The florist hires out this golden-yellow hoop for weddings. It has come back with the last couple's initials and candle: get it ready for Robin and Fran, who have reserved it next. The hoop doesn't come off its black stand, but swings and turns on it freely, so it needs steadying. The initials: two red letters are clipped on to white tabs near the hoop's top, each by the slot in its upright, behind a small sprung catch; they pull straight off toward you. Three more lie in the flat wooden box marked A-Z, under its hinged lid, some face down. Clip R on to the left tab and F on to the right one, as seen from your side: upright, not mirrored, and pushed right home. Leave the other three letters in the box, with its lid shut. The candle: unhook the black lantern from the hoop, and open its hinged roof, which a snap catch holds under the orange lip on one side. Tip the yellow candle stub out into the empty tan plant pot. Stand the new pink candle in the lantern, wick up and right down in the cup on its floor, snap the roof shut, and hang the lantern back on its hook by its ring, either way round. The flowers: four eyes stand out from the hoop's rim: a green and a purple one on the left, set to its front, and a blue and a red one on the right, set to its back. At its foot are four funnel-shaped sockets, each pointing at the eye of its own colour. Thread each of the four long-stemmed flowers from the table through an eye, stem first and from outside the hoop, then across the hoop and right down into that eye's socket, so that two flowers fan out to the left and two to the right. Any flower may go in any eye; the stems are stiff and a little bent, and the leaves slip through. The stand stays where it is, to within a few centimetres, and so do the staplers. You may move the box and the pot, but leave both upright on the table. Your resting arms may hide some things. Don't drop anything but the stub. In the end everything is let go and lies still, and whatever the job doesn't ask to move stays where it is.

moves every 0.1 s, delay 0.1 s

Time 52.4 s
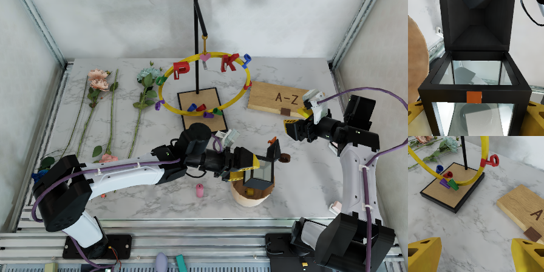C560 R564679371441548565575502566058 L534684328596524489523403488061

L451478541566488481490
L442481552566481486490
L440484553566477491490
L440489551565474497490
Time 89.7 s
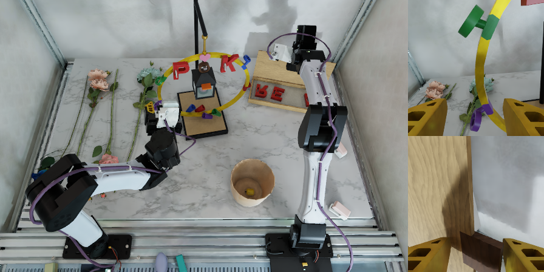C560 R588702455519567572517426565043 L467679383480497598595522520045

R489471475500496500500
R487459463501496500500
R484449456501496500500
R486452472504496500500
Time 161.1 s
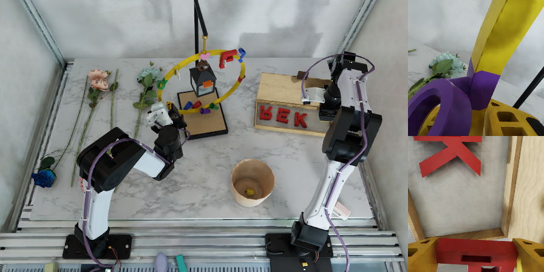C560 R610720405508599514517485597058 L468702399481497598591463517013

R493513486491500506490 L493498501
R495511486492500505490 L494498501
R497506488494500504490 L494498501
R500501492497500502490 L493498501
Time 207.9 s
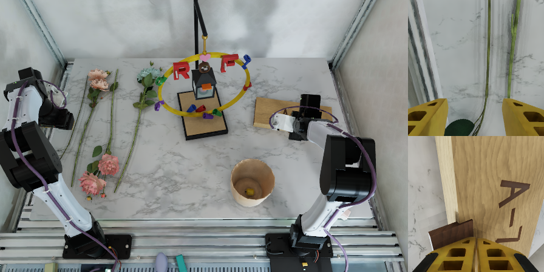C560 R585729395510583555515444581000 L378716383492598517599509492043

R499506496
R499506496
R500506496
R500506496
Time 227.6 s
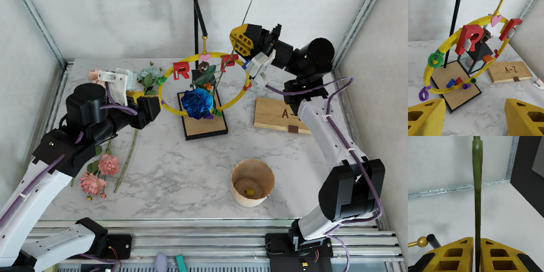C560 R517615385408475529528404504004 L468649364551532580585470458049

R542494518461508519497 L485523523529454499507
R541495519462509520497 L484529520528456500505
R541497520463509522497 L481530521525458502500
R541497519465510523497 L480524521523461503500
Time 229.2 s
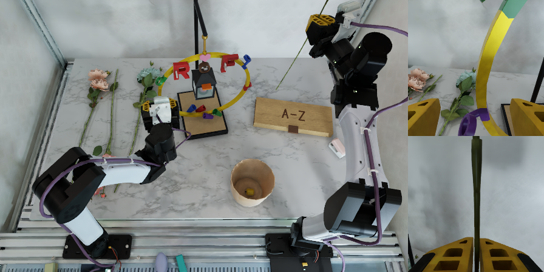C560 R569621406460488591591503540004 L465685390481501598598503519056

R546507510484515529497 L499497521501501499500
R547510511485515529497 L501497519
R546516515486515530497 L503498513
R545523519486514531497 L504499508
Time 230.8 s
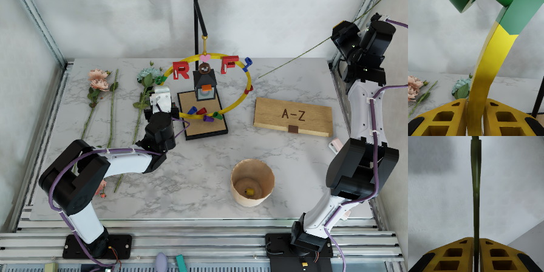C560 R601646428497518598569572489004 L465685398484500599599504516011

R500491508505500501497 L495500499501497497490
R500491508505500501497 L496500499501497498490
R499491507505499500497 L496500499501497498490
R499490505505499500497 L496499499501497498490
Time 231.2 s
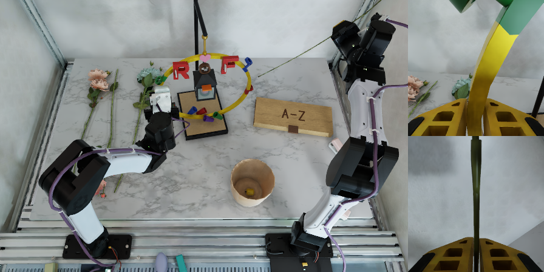C560 R601647429497518598568572489004 L465685398484500599599504516011

R498490503504499500497 L496500499501497498490
R498492501 L496500499501497498490
R498496501 L496500499501497498490
R498501500 L496500499501497498490
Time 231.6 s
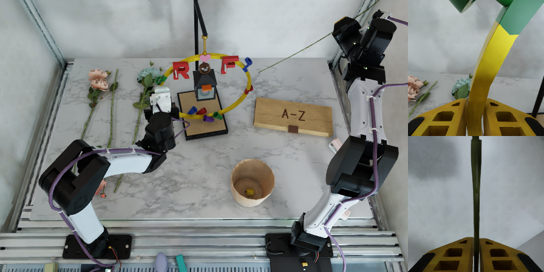C560 R602644430497514599568573492004 L465685398484500599599504516011

R498503500 L496500499501497498490
R498503500 L496500499501497498490
R499503500 L496500499501497498490
R499503500 L496500499501497498490
R500503500 L496500499501497498490
R500503500 L496499499501497498490
R499503500 L496500499501497498490
R500503500 L496500499501497498490
R500503500 L496500499501497498490
R499503500 L496500499501497498490
R500502500 L495500499501497498490
R499502500 L496499499501498498490
R500502500 L496499499501498498490
R500508499498500500497 L495500499501497498490
R500514498496500501497 L496500499501497498490
R501520497495501501497 L496499499501497498490
R502526496494501502497 L496499499501497498490
R502531495493501502497 L496500499501498498490
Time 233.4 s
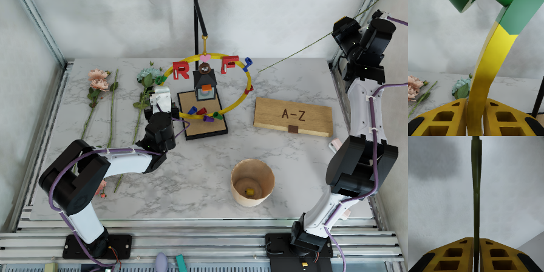C560 R601645431497515599568573491004 L465685398484500599599504516011

R503528494493501502497 L495500499501497498490
R503524493494501501497 L496499499501497498490
R503521493495501501497 L496499499501497498490
R503518493495501501497 L495499499501497498490
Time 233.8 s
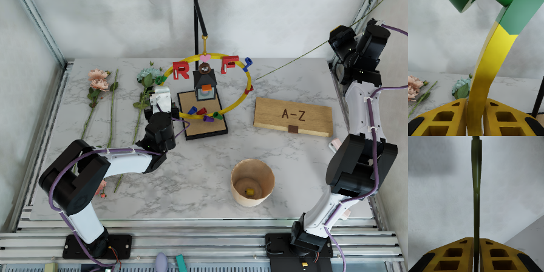C560 R601653430497521598567573487004 L465685398484500599599504516011

R500513494497501501497 L496500499501497498490
R498510495497500500497 L496500499501497498490
R497511496 L495499499501497498490
R495509497498499500497 L495500499501497498490
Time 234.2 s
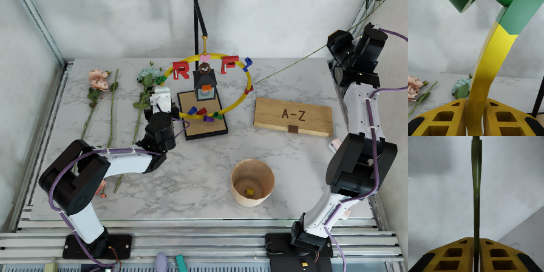C560 R601656430496523597566574485004 L465685398484500599599504516011

R492510498 L496499499501498498490
R491510498497499500497 L496499499501498498490
R494509498 L496500499501497498490
R497509497 L496500499501497498490
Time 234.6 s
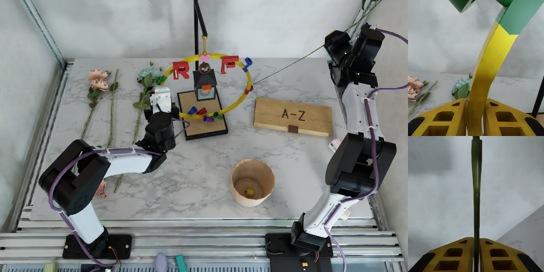C560 R599657430495524597566574486004 L465685398484500599599504516011

R501509497 L495500499501497498490
R501509497 L495499499501497498490
R501508497 L496499499501498498490
R501508497 L495500499501497498490
R501508497 L495499499501497498490
R501506497 L496499499501497498490
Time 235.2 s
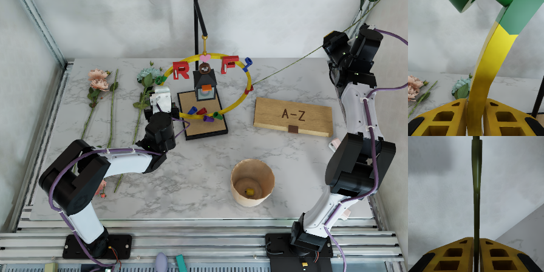C560 R598658430494525597566574485004 L465685398484500599599504516011

R501502498 L496499499501497498490
R500498498 L496499499501497498490
R501496498 L495499499501497498490
R501496499 L495499499501497498490
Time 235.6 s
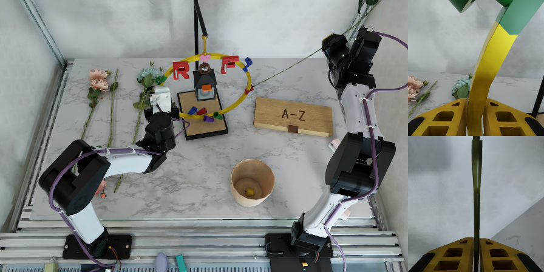C560 R598661430494527596566574483004 L465685398484500599599504516011

R501495499 L496499499501497498490
R501495499 L495499499501497498490
R500495499 L495499499501497498490
R501495499 L495500499501497498490
R501495499 L496499499501497498490
R501495499 L495499499501497498490
R500495499 L495499499501497498490
R500495499 L496499499501497498490
R500495499 L495500499501497498490
R500495499 L495499499501497498490
R500496499 L495499499501497498490
R500497499 L496499499501497498490
L496500499501498498490
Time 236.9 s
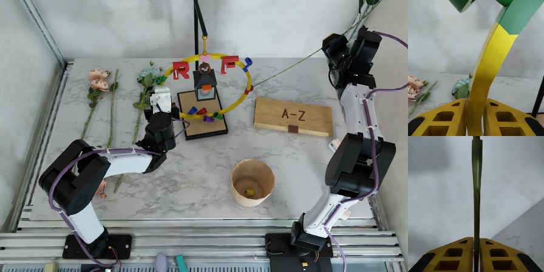C560 R598660430495526596566573484004 L465685398484500599599504516011

L495499499501497498490
L495499499501497498490
L496499499501497498490
R498501501 L495499499501497498490
R496502502500499501498 L495499499501497498490
R494502503 L495499499501497498490
R492503504500498501497 L496499499501497498490
R490504504 L495499499501497498490
R489505505500497501497 L495499499501497498490
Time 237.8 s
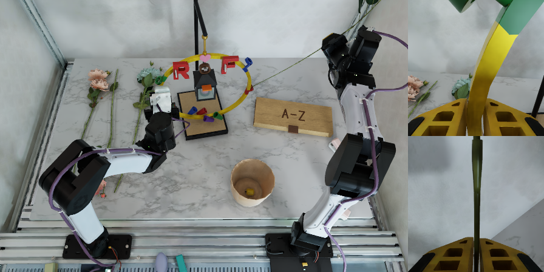C560 R598660430495526596566573484004 L465685398484500599599504516011

R484508501 L495499499501497498490
R480511498500499500498 L495500499501497498490
R471515492501500500497 L495499499501497498490
R466513488503502499498 L495499499501497498490
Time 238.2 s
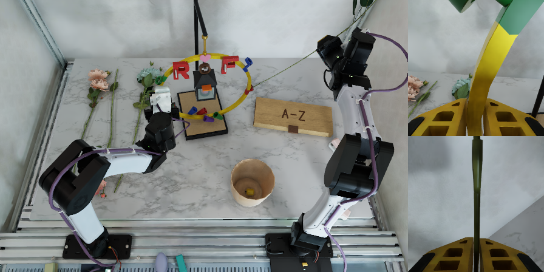C560 R593663429494528596567573483004 L465685398484501599599504516011

R463510486505503499497 L495499499501497498490
R464510487505504499498 L495499499501497498490
R466512488505505499497 L495499499501497498490
R468514490505506499497 L495499499501497498490
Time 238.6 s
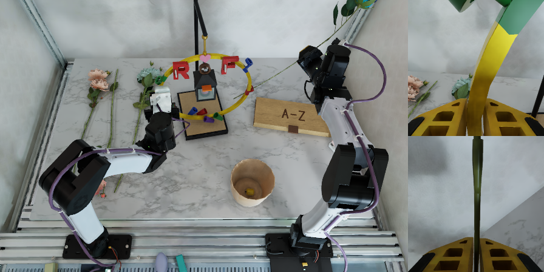C560 R582667424495527596569571484004 L465685398484501599599504516011

R470515490505506500497 L495499499501497498490
R473514492506507500498 L495499499501497498490
R484508496505506501498 L495499499501497498490
R488506497505506502497 L495499499501497498490
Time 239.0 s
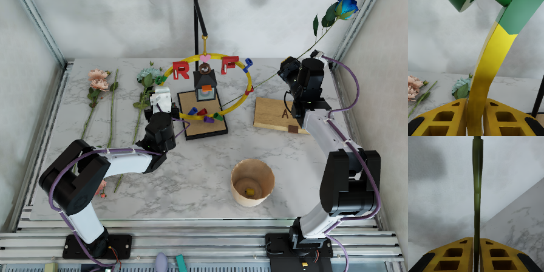C560 R569674420497526597571568484004 L465685398484501599599504516011

R490504498505506502497 L496499499501498498490
R488507497504505502498 L495499499501498498490
R489506498504504503498 L495499499501498498490
R492505500503503503498 L495499499501498498490
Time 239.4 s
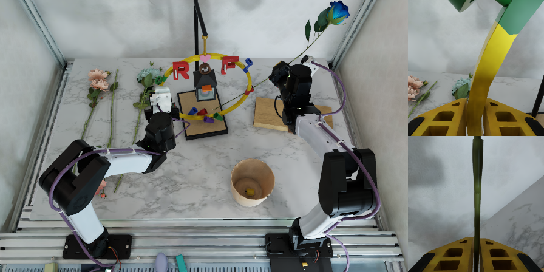C560 R563676419500524597572567484004 L465685398484501599599504516011

R494505500503503503498 L495499499501498498490
R493507500502502503497 L495499499501498498490
R494509500501502503498 L496499499501498498490
R494510501501502503498 L496499499501498498490
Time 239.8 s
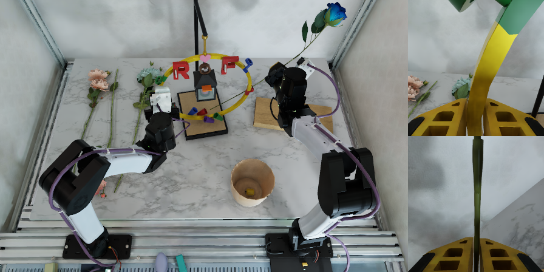C560 R561677418502521598572567484004 L465685398484501599599504516011

R494511501501502503498 L495499499501498498490
R493513501500502504498 L495499499501498498490
R494513501499501504498 L496499499501498498490
R496512502499501503497 L496499499501498498490
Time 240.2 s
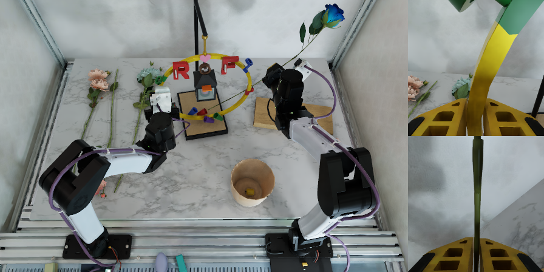C560 R559677417502520598572567485004 L465685398484501599599504516011

R497511503499501503498 L495499499501498498490
R497512503499501503498 L496499499501498498490
R497511503499501503498 L496499499501498498490
R497512503499500503498 L495499499501498498490
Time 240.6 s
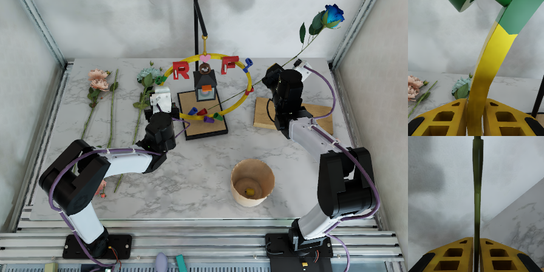C560 R559677417503520598572567484004 L465685398484501599599504516011

R497511503499500503498 L496499499501498498490
R497510503 L496499499501498498490
R497508502 L496499499501498498490
R499504501 L496499499501498498490
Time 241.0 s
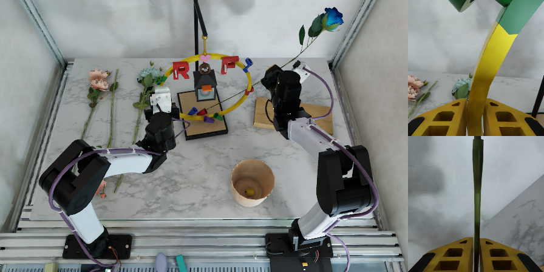C560 R558679418503520598571569483004 L465685398483501599599504517011

L496499500501498498490
L496499500501498498490
L496499500501498498490
L496499500501498498490
R500503499 L496499500501498498490
R499504499 L496499500501498498490
R497506499 L496499500501498498490
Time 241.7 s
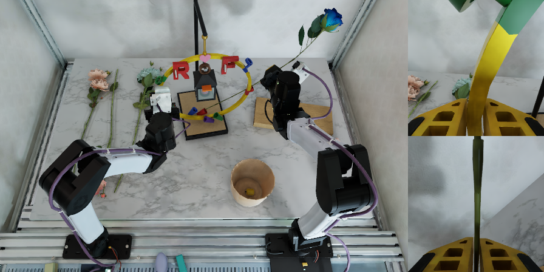C560 R558680418503520598570570484004 L465685398483501599598504517011

R495505500499499499498 L496499500501498498490
R494505500498498499498 L496499500501498498490
R494504501 L496499500501498498490
R493504500 L496499500501498498490
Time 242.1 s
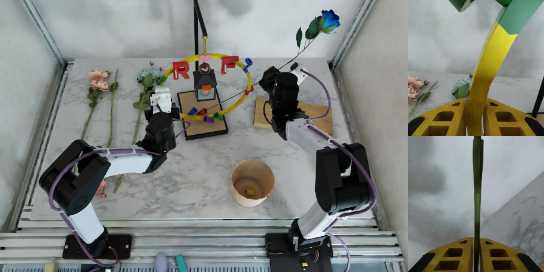C560 R557681418502521598570569484004 L465685398483501599598504517011

R491506500 L496499500501498498490
R493504500 L496499500501498498490
R495503498 L496499500501498498490
R496503497501501500498 L496499500501498498490
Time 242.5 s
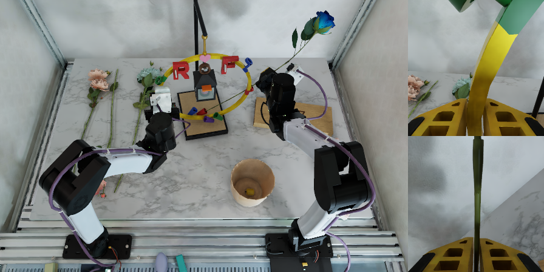C560 R554683418500522598571569484004 L465685398483501599598504517011

R496504496 L496500500
R496506496 L496500500
R496506496500502500498 L496499500
R496506496 L496499500501498498490
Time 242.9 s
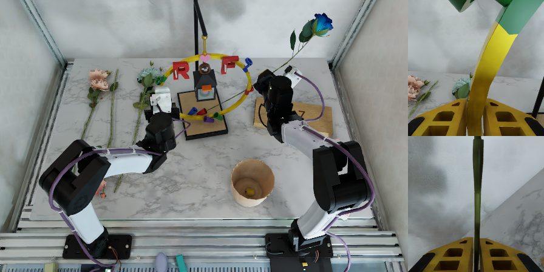C560 R553684417500521598570570485004 L465685398483501599598504517011

R496506496500503500498 L496499500501498498490
R497506496 L496499500501498498490
R497506496 L496499500501498498490
R497506496 L496499500
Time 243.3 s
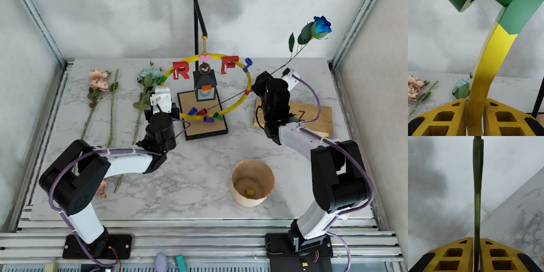C560 R552685416502519598570570485004 L465685398483500599598504517011

R497507497 L496500500501498497490
R497507498 L496500500501499497490
R498506498 L497500500
R498506498 L497500500
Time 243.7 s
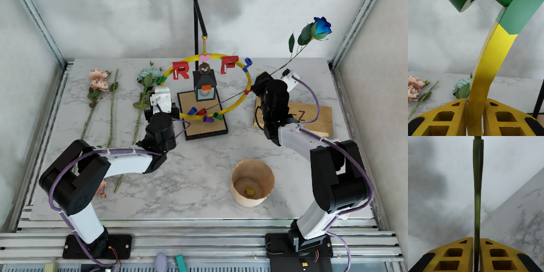C560 R551685416503519598569570485004 L465685398482500598598504517011

R498506498 L497500500
R498506498 L497500500
R498506498 L497500500
R498506499 L498500500
R498506499
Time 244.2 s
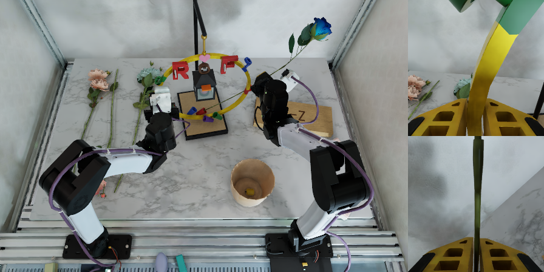C560 R551685416504519598569570484004 L465685397482500598598504518011

R498506499
R498506499
R498506499
R498505499
R498505499
R498505499
R499505499
R499504499
R499504499
R499504499
R499504500
R499504500
R499504500
R499504500
R499504500
R499504500499499499534
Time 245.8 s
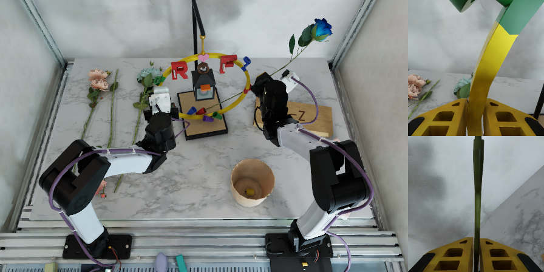C560 R552685416504519598569571483004 L464685398481500598598503519011

R499503500499499499534
R500499500501500500521
R502484502505501501500
R503480503507501502500
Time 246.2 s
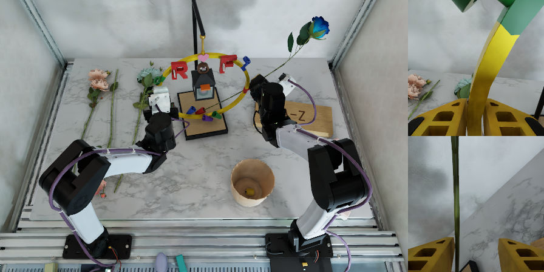C560 R551691415503526597571568480036 L464685398481500598598502519011

R503480503506501502500
R503480489506502502500
R504480475505503501500
R503476463505502501506 L501500500500501500531
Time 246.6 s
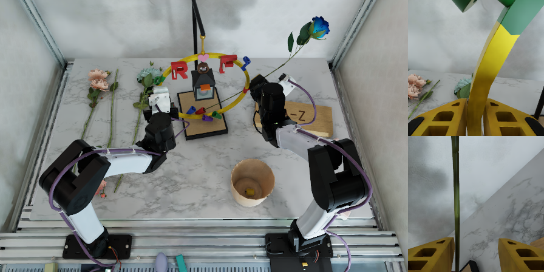C560 R550691415503526597571568480036 L464685398481500598598502519011

R502471458506501502507 L501500500500501500531
R506474472506503502500 L502501500499501504522
R510483486504505501500 L515503499496507511500
R512494496502506501500 L518506484494506515500
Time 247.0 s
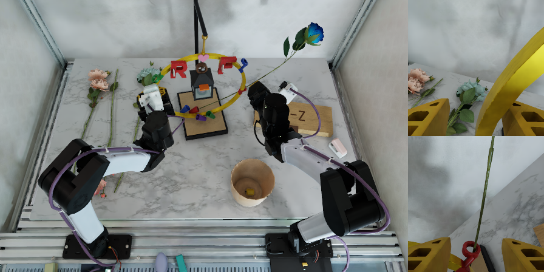C560 R547685403498521598571569486042 L459683398473498596596488526041

R512498498501507500500 L516508469493503515500
R512498498501507500500 L518519456487506519500
R512496498501506500500 L516520451484507521500
R510496498501505501500 L499516456479508521500
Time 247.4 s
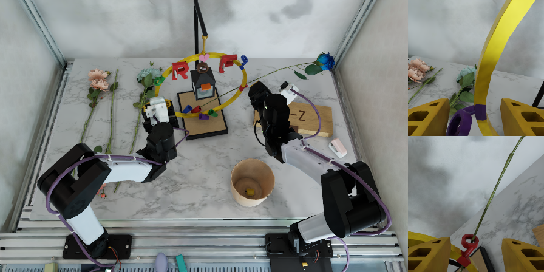C560 R548685402499521598571569486042 L463689391477502597597493523041

R507496498501504501500 L484515462475509521500
R505495499501503501500 L470519471469510519500
R504495499 L466528477463513518500
R501497499 L462538487455515514500
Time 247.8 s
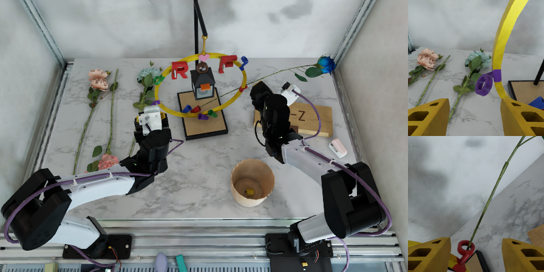C560 R550684402503520598571569483042 L457688378481517597598503519041

L463539493450516510500
L464530499449515502500
L465525499448514497500
L468529499448514493500
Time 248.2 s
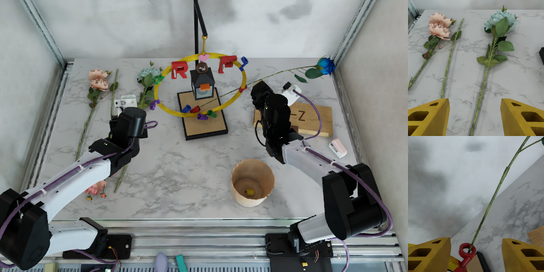C560 R550684402504520598570569483042 L439694382481552583598509517041

L471537497446514491500
L472546496447514489500
L473546497450514488500
L477550500456514488500
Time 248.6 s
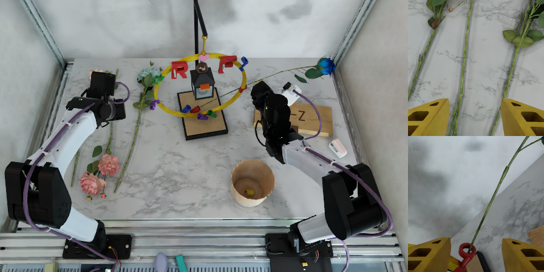C560 R550684402504520598570570483042 L424700389484581557598504521041

L480551504462513489500
L495550495469515491500
L506546488474516492500
L514526481482516493500
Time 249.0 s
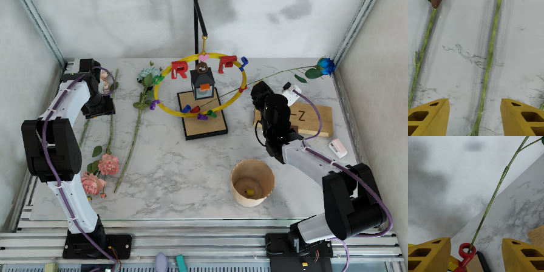C560 R550684402504520598570570483042 L411720397491597522597503525041

L514508485488515494500
L514496489493515495500
L513494490494515495500
L513496489494515496500
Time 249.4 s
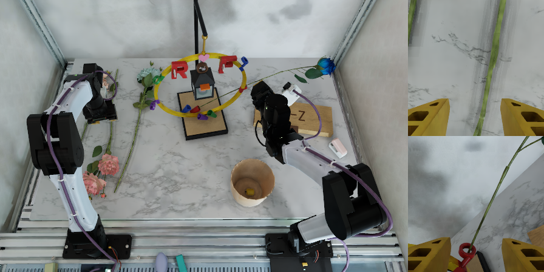C560 R550684402504520598570570483042 L412725395493599515597503524041

L513496489494515496500
L511497489494514496500
L507498490495511497500
L505500491495509499500
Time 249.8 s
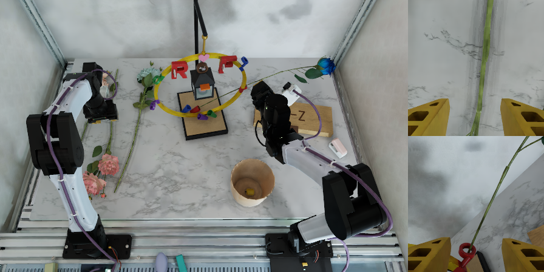C560 R550684402504520598570570483042 L413724395497599514598501519041

L502501493496507500500
L501501496498505500500
L500502499
L500502500
